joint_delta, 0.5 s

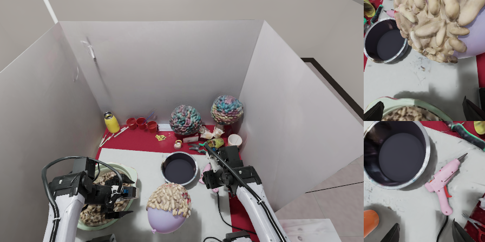R joints 7 63 51 -54 -12 -6, 244 -162 146, 38 26 -89, 31 -94 -14, 59. L joints 10 58 56 -85 42 103, 158 147 193, 16 -64 -75, -98 -2 -20, 91. Camera -60 -24 861, 65 -3 -76, -3 -100 1

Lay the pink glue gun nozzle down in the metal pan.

R575650547531679830499 L500500500500500500501
